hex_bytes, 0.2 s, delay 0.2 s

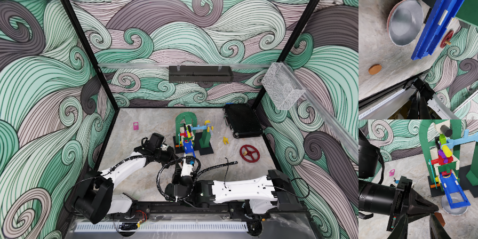R 5 669 289, -23 32 92, 94 31 12, 29. L 4 753 344, 82 57 4, 48 -73 49, 3. Camera 887, 0 76 64, 100 0 0

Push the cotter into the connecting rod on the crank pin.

7FE7FA7FF8067FB806AD27F183F79F7807CA728FFF
